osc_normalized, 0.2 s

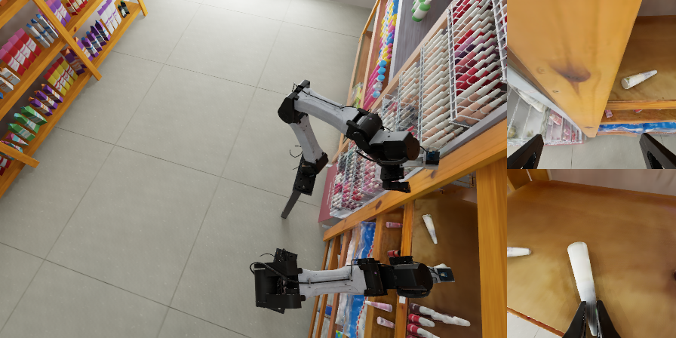R 372 -94 233, 82 29 -49, 34 -94 0, 11. L 271 169 309, 82 -1 -58, -1 -100 0, 95. Camera -101 -240 1019, -12 37 -92, 95 30 0

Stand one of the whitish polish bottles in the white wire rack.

[-0.024, -0.008, 0.027, -0.013, 0.019, 0.004, 1.00, 0.000, 0.000, 0.000, 0.000, 0.000, 0.000, -1.00]
